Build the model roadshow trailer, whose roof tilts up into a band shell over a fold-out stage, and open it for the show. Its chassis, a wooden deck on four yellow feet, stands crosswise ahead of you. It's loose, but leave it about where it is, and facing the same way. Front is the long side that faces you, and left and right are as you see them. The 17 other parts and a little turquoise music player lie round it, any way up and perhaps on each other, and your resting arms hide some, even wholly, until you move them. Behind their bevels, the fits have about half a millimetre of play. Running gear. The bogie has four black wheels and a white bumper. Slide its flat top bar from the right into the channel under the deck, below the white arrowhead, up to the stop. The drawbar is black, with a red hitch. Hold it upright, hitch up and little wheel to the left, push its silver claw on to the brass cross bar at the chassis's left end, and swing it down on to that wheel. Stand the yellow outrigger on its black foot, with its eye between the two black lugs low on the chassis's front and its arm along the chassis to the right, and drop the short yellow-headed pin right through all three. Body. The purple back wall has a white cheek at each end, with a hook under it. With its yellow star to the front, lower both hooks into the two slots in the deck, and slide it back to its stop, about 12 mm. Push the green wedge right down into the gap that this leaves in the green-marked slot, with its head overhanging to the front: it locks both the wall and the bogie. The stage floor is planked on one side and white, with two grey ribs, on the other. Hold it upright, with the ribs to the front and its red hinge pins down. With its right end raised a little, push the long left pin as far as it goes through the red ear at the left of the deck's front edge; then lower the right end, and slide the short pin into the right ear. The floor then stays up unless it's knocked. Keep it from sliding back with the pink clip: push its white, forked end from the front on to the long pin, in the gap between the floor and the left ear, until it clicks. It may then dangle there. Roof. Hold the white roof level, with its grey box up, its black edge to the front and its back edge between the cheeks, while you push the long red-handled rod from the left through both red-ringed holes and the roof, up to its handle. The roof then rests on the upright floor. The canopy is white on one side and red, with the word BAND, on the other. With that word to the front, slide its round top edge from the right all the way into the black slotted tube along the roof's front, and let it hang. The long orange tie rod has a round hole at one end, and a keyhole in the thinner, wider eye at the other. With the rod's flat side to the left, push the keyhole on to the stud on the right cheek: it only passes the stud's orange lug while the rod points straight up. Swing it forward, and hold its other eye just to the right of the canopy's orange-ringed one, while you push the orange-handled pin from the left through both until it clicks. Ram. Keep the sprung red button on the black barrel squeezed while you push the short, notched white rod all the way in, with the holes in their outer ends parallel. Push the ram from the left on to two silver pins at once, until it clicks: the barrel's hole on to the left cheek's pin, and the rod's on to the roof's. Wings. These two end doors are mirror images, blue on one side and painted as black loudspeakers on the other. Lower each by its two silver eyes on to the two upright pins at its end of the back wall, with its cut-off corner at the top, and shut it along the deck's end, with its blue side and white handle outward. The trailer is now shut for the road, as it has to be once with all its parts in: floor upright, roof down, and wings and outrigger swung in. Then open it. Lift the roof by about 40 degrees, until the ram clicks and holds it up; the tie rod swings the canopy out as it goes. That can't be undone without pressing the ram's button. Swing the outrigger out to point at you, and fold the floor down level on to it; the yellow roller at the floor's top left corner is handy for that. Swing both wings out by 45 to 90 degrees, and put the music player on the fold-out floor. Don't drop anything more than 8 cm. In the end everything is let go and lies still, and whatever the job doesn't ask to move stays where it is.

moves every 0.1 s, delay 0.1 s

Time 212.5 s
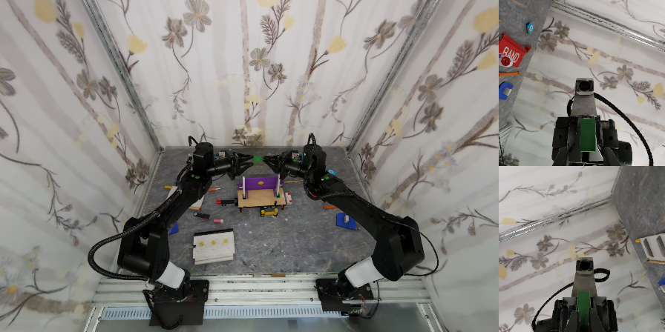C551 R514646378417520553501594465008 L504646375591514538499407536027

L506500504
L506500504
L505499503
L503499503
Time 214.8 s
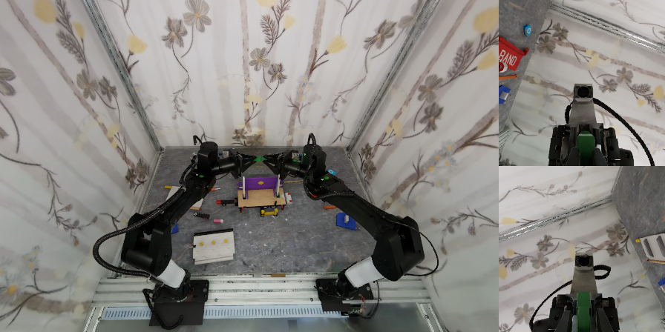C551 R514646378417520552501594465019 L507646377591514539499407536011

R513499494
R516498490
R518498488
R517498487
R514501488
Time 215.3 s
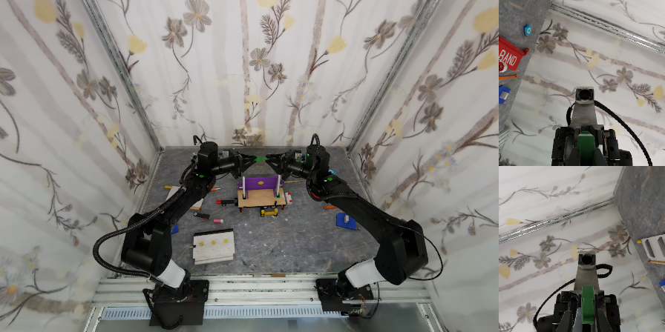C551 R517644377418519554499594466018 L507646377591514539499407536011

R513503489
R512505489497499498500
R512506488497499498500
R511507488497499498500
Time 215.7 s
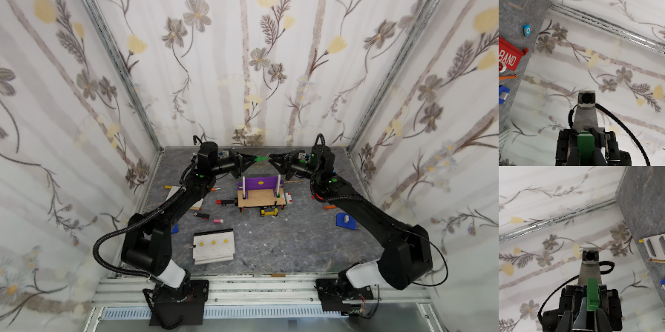C551 R519642375418518554499594467018 L507646377591513540498407536011

R510508489497499498500
R507508491497499498500
R506509493497499498500
R506509493497499499500
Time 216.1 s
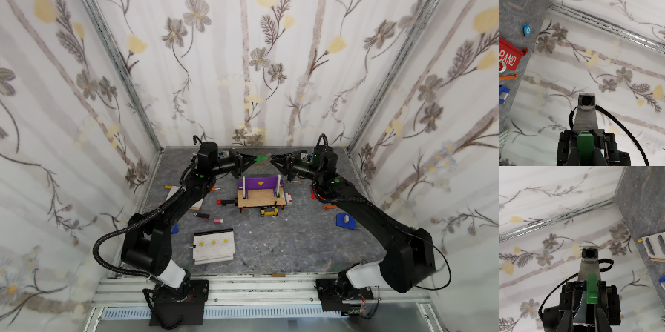C551 R520642374418518554499594467018 L507646377591513540498407536011

R506508493
R506508494
R505507494
R505507494
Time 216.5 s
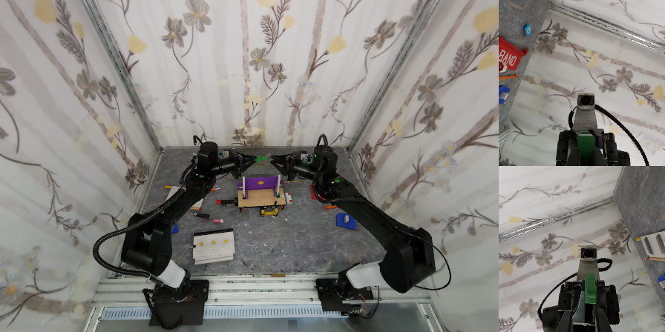C551 R521642374417519553499594466018 L507646377591514539499407536011

R505507494
R505507494
R505507494
R505507494
R504505495
R503502496
R501501497
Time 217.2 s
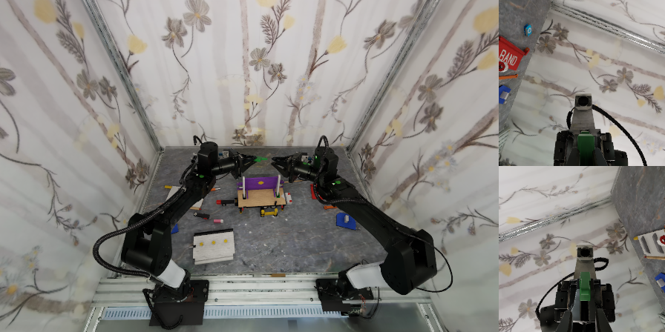C551 R522644373417520553500594465018 L507647377591514539499407536011

R501502499
R501503500
R501503500
R500502500
R500502500
R500502500
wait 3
R501495513500503499500 L509505497504500513490
R501488526501505499500 L517510494508499525490
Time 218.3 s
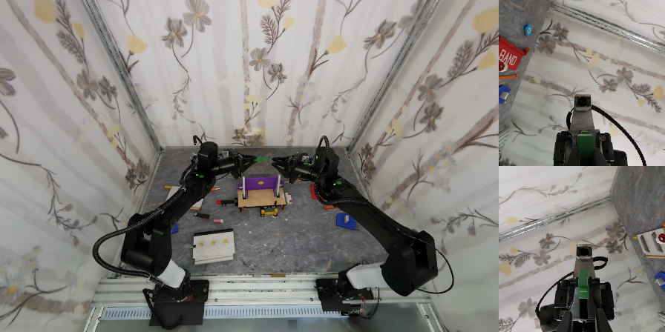C551 R522644372417520552500593464018 L507647377590516540501407536011

R520482543504510495500 L525517492512499536490
R539482554507514491500 L525525492515498542490
R561494550511514482500 L521542495514496547490
R569505542512512475500 L517556499512494550490
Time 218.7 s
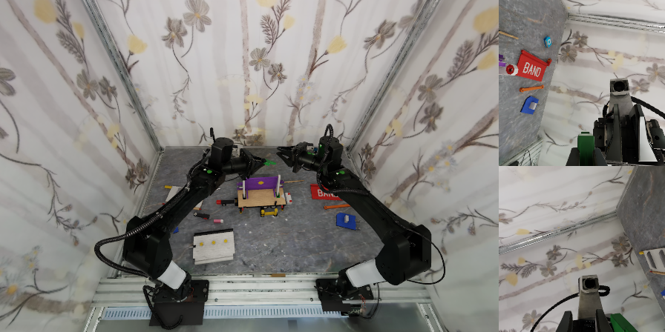C551 R529638384423520561501595469018 L516647372584534542527406523011

R569519527514505466500 L516564503511493552490
R567527516514499460500 L514564503512493553490
R561533504514492456500 L511559504513493552490
R555535495513486455500 L510555504515493552490
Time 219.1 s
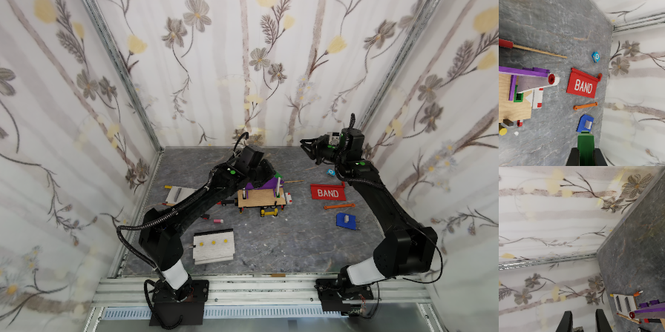C551 R554641393438532572528594482018 L526661369561563549566426513011

R546536486513480455500 L508554506516492551490
R541536480512475456500 L508554506517492552490
R535534474512471459500 L505556508516493550490
R531531470512467461500 L503556510516493549490
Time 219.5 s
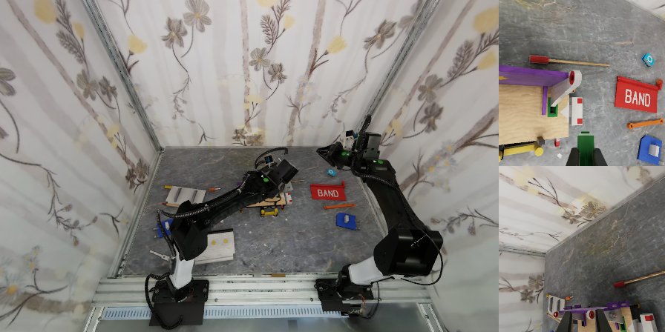C551 R572650389446549569566575499018 L535677367528575560592462505011

R525529465513464464500 L496548512512494538490
R521527462514461467500 L491539513510495528490
R516525459515459470500 L487527511507496517490
R512523456515457473500 L490517509506496510490
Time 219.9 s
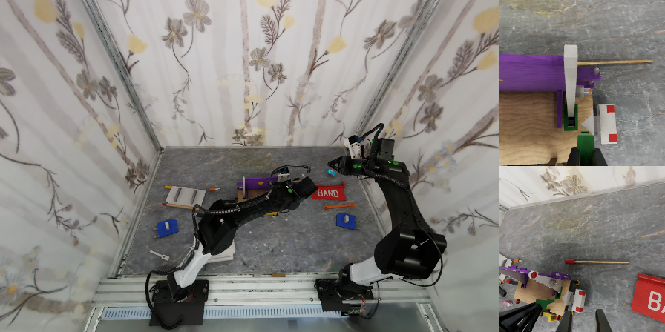C551 R583659380447560559584545530018 L538691369502574567600493505011

R507521454517455477500 L492515507504497507490
R503520452518454481500 L494515505502498507490
R499525453518456486500 L495514504501498506490
R495532454518458489500 L495513504501498506490
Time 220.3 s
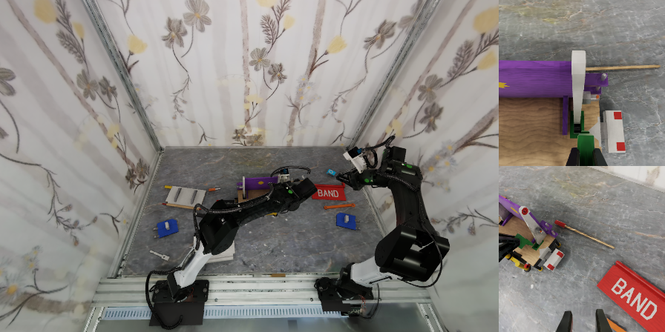C551 R590665368443566549573514567018 L537692370499572569600495506011

R492525466512469495500 L495513504501498506490
R491512479508480499500 L495513504501498506490
R491500491504488502500 L496513503501498506490
R491499494501494504500 L496514503501498506490
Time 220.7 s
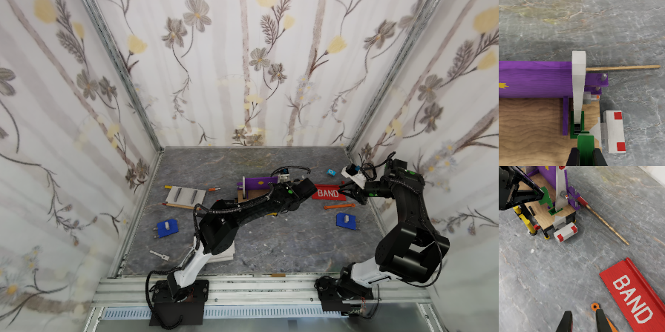C551 R590672359437566540552497586018 L537692370499572570600496506011

R492500495498497505500 L496512503501499505490
R493500496497498505500 L497509503501499504490
R493500496496499506500 L497508502501499504490
R493500496496499506500 L497508502500499504490
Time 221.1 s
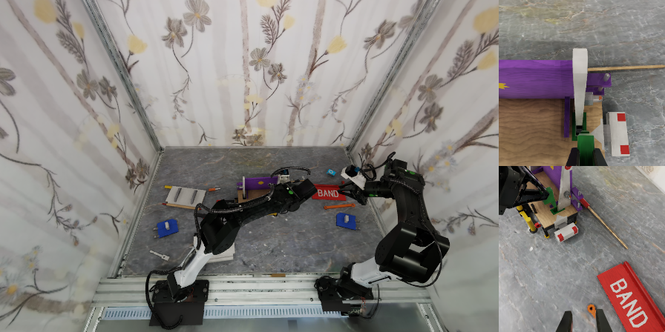C551 R590672359436566540548493587018 L536693370497571570600497506011

R493500496496500506500 L497508502500499504490
R493500496496500506500 L497508502500499504490
R493500496495500506500 L497508501500499504490
R493500495495500506500 L497508501500499504490
R493500496495500506500 L497508501500499504490
R494500496495500506500 L497508502500499504490
R493500496495500506500 L497508502500499504490
R494500496495500506500 L497507501500499503490
R493500496495500506500 L498505501
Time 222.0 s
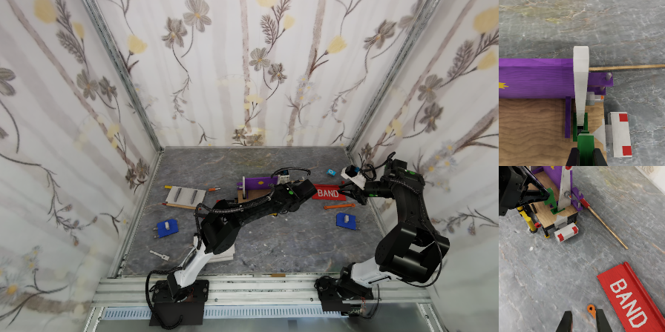C551 R590672359436566540548493587018 L536694370497571570600498506011

R494500496496500506500 L498504501
R493500496496500506500 L498504501
R493500496496500506500 L498504501
R493500496495500506500 L498504501
R493500496495500506500 L498504501
R493500496495500506500 L498504501
R494500496496500506500 L498504501
R494500496496500506500 L498504501
R495500496496500505500 L498503501
R495501497496500505500
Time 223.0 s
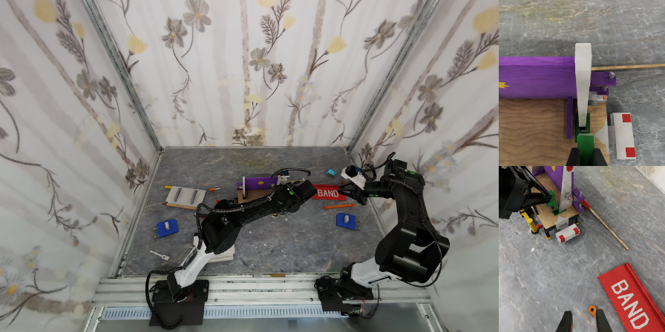C551 R590671359436565540548494588018 L536695370495571570600500507011

R495501497496500505500
R495501497496500505500
R495501497496500505500
R496501497496500504500 L500500501
R496501498496500504500 L499500502
R496501498496500504500 L499502502
R496501498497500504500 L499504503
R496501498497500504500 L499505503500500501490
R496501498497500504500 L499506503
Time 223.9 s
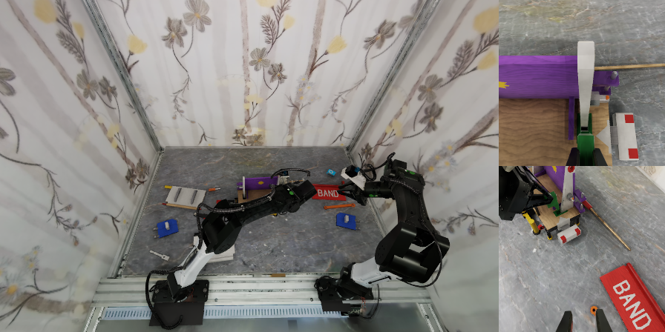C551 R590671358435565539548495588018 L535696371494571570600501507011

R496501498497500504500 L500506502
R496501498497500504500 L500504502
R497501498497500504500 L500502501
R497501499497500503500 L500501502
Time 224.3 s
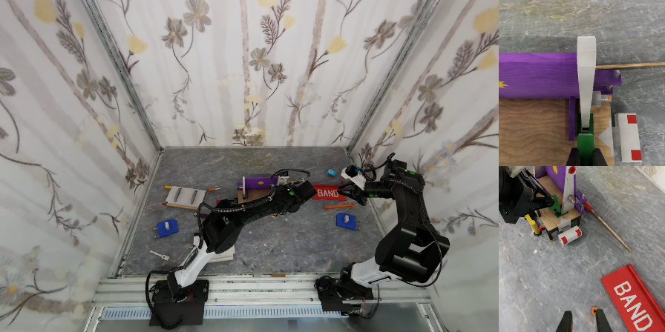C551 R589671358434565539548496588018 L535697371494571570600502507011

R498501499498500502500 L500501502
hold
hold
hold
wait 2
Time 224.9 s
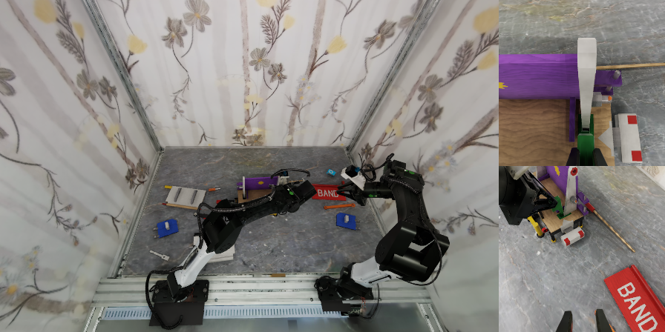C551 R589671358433564538548498588018 L535697371494571570600502507011

hold
L500502499
L500502499
L499502499
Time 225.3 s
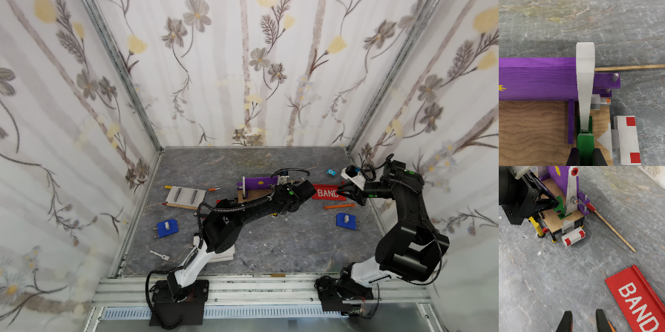C551 R589672358433564538548499588018 L535697371494571570600501507011

L499502499
L499502499
L499502499
L499502499
L499503499
L499502499
L499502499
L499502499
L499502499
L499502499
L499502499
L500503498
L501504497
L501504497
L501504497499501501490
L500503497
L500502497
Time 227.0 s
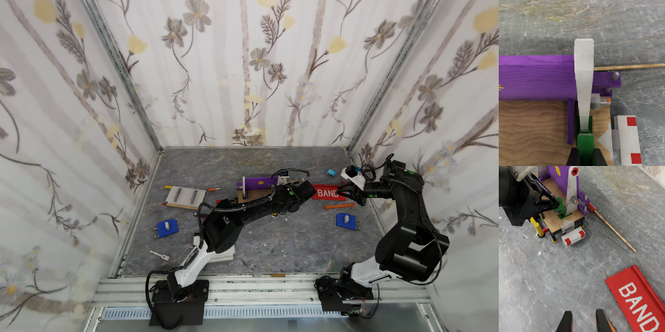C551 R589672358433564538548499588018 L535697371494571570600502507012

L500502497
L501501498
L501500498
L501500498
L502500497
L501500497
L501500498
L501500498
L501500498
L501500497
L501500498
L501500497
L501500498
L501500498
L501500498
L502500497
L502500497
L501500498
L501500498
L501500498
L502500498
L501500498
L501500498
L501501498
L501501498
L501502499
L500502500500500499490
L500502499
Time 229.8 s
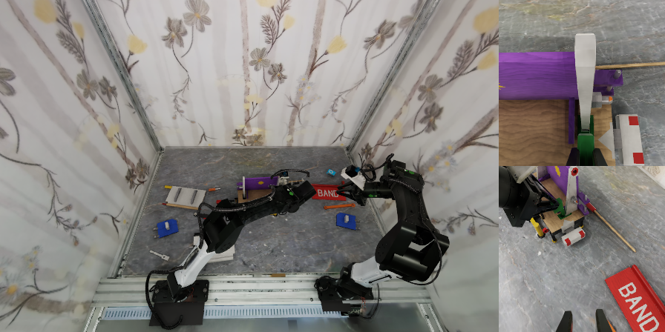C551 R589672358433564538548499588018 L535698371494571570600502507012

L500502499
hold
L501498499
hold
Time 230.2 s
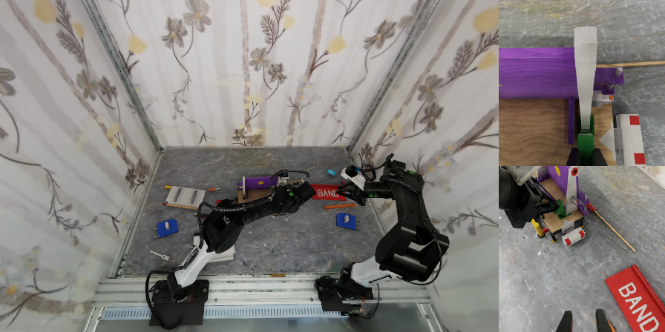C551 R589672358433564538548499588018 L535699371494571570600502507012

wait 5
L500500499
hold
L501501498
L502502498
L502503498
L501504498
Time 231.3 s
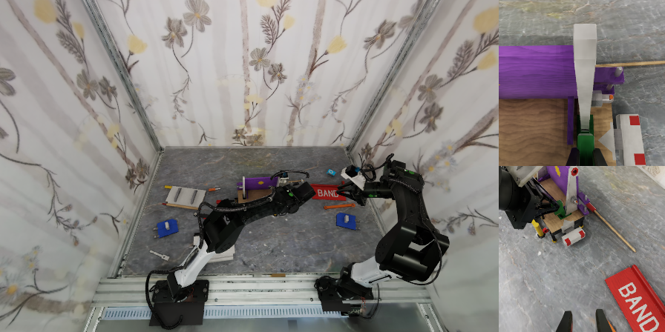C551 R589672358433564538548499588018 L535699371494571570600502507012

L500506500
L499507501
L499507501
L500506501
L501505500
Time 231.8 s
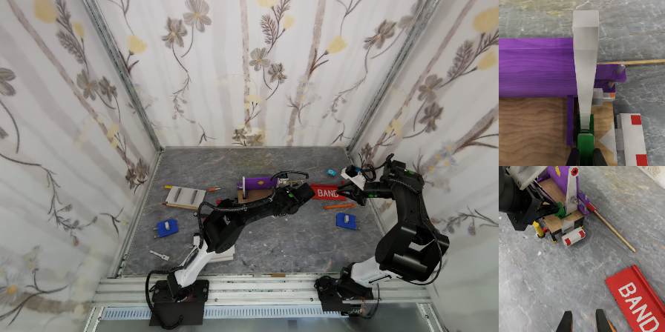C551 R589672358433564538548499588018 L535701371494571570600502507012

L501503500
L500503500
L500503500
L500504500
L501503500
L501503500
L501503500
L501503500
L501503500
L501502500
L501502500
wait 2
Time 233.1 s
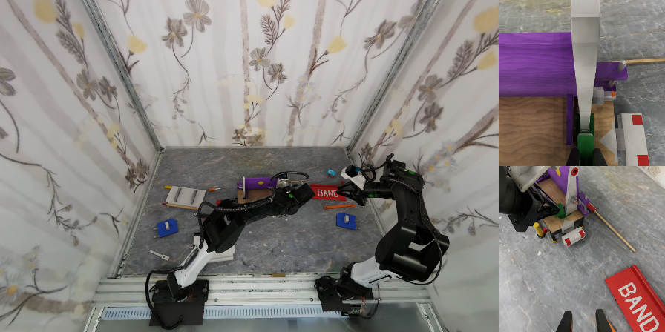C551 R589672358433564538548499588018 L535702371494571570600502507012

hold
L500501500500500500525
L500500500500500500525
L501498498500500500520
L502497495
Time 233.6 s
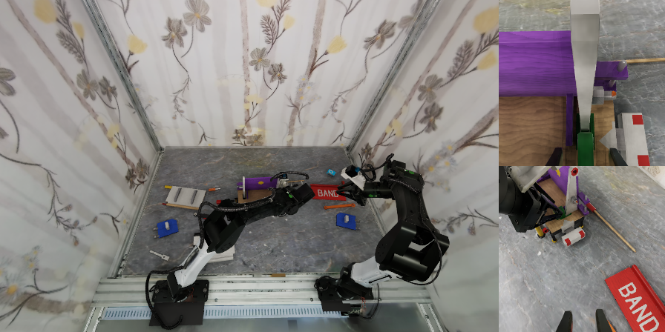C551 R589672358433564538548499588018 L535702371494571570600502507035

L502491490
L500485486
L501480482
L502474480
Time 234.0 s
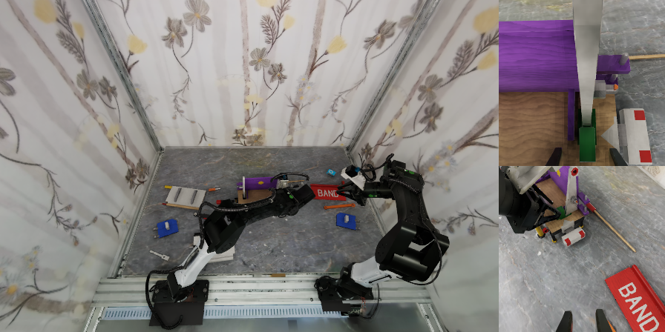C551 R589672358433564538548499588018 L535703369493572569600504506035

L501473486
L500473492502499497500
L499474496502499497500
L499475497502500497500
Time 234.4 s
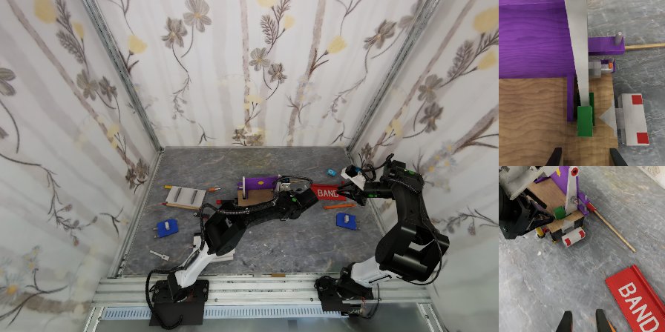C551 R589672358433564538548499588018 L535702366491572568600506507035

L500475497502500496500
L501475497503500496500
L501475497503500496500
L501475497503500496500
L501475497503500496500
L501475497503500496500
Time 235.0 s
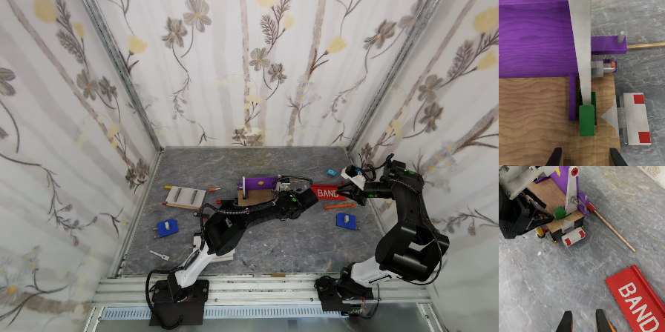C551 R589672358433564538548499588018 L535701366491572568600506507035

L500478498502500496500
L500485499
L499495500
L499502501
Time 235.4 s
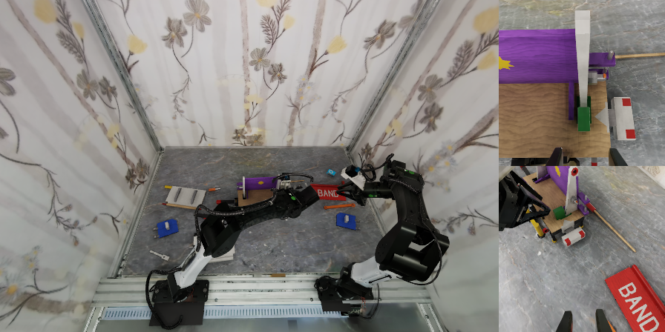C551 R589672358433564538548499588018 L536695365495571570600501506035

L499502501
L500502501
L500502501
L500502501
L500502501
L500502501
L500502501
L500502501
L500502501
L500502501
L500502501
R481510500501500502500 L478492502496500501500
R462520500502500504500 L456483503492501501500
R446528499503500506500 L433482496487502501500
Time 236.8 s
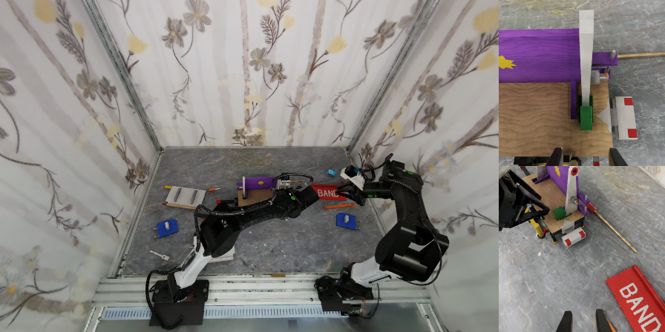C551 R584675357432563536547501588018 L532695365493573568600503507035

R443525502506501507500 L422482492483504500500
R466511509508503505500 L422492486480506500500
R486501513507504503500 L427504481477509501500
R500493515506505502500 L429514481474511502500
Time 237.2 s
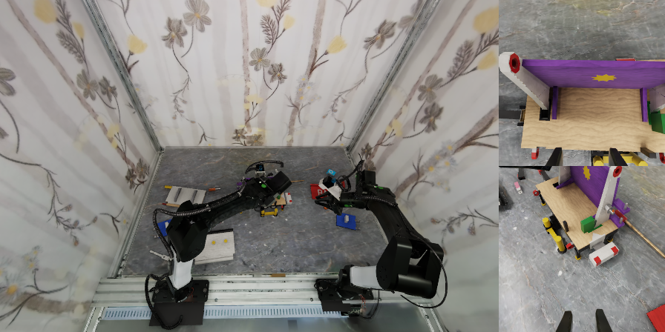C551 R569683355427559535545503589018 L504686364493581558600502509035

R502495509505503501500 L429517481472511502500
R501497504503502501500 L429518484471512501496
R500498502 L429518486470513500500
L430521489469514499500
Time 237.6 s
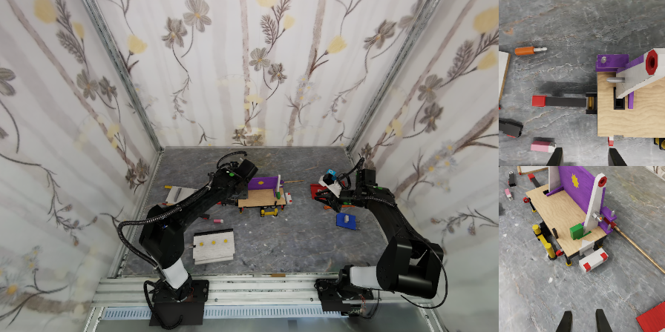C551 R569682357428558538547501588018 L478688364492592537600506506032

L432523492468514498500
L436524499468515497500
L441526508468515496500
L444532514467516496500
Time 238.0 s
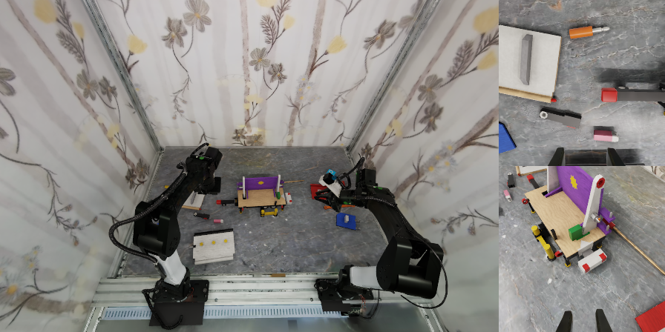C551 R569682357428558538547501588018 L454691366493599515600507502032

L446535515467515495500
L455543514470514495494
L463551509472512495494
L482539497479510495500
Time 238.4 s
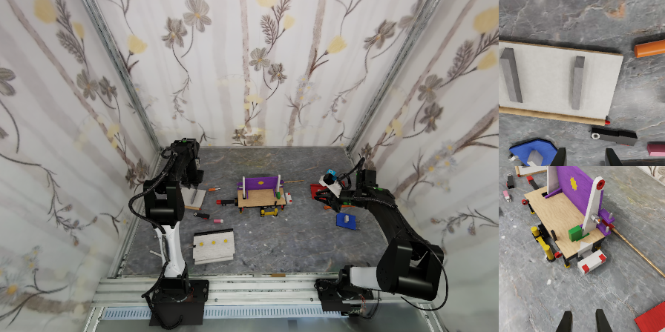C551 R569682357428557539548500588018 L432703379493599488600506493027

L497523490486507495500
L505508486491505495500
L506503489494503495500
L506503492495502495500
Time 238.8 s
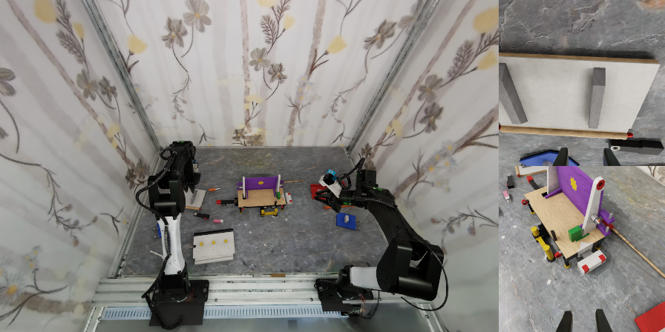C551 R569682357428557539548500588018 L430708378493598479599504487027

L506503493496502496500
L506503493496501496500
L506504493496501496500
L506504493496501496500
L506504493496501496500
L506504493496501496500
L506504493496501496500
L505504494496501496500
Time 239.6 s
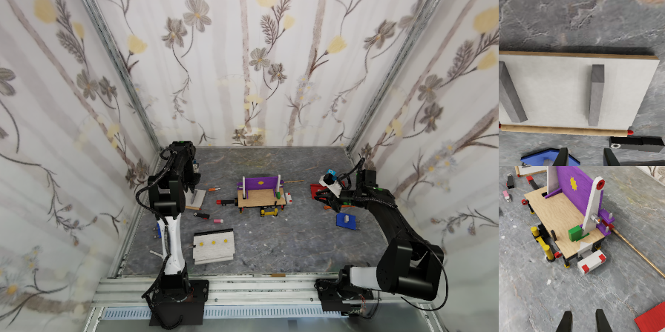C551 R569682357428557539548500588018 L430708377493597478599504486027

L504504495497500497500
L503504496497500498500
L503504497
L502504497
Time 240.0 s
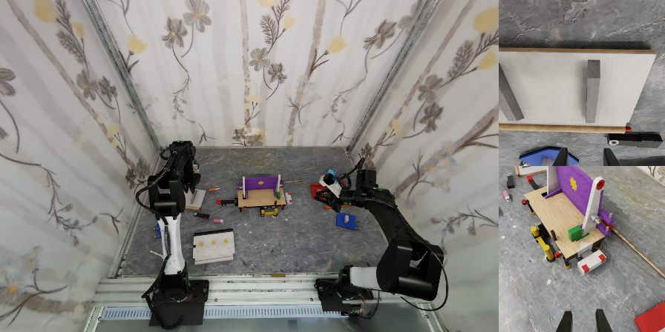C551 R569682357428557539548500588018 L430708376495597477599502486027

L502504498
L502504499
L502504499
L502504499
L502504499
L502505499
L502505500
L502505500
L503510498
L503515497
L503521496
L504522496
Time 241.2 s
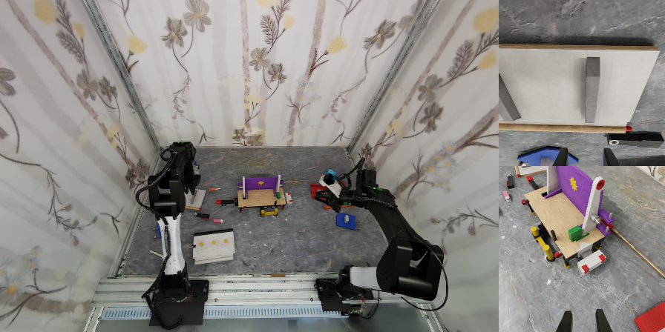C551 R569682357428557539548500588018 L430711375495597474599502486027

L504519499501501498500
L504514501
L504511503502501498500
L503510503
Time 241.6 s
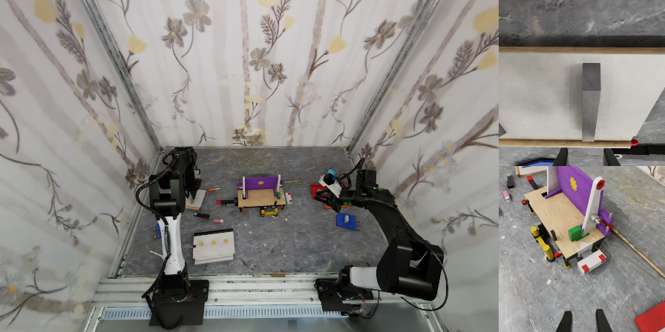C551 R569682357428557539548500588018 L431715373495596473599501485027

L503510501
L503511499
L503509499
L503508500
